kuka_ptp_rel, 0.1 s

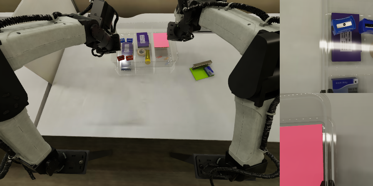R joints 17 135 119 -44 0 16, 559 -144 98, 49 14 -86, 5 -99 -14, 2. L joints -22 118 91 -33 -6 -25, 483 137 99, 52 -8 -85, 5 -99 13, 2. Camera 58 -4 544, 40 2 -91, 3 -100 -1

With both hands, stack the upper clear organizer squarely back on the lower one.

R: PTP_REL {A1 -0.04, A2 -0.21, A3 -0.27, A4 0.04, A5 -0.02, A6 -0.04}
R: GRIP(0.0)
L: PTP_REL {A1 -0.05, A2 -0.02, A3 -0.09, A4 0.05, A5 -0.01, A6 -0.05}
L: GRIP(0.0)
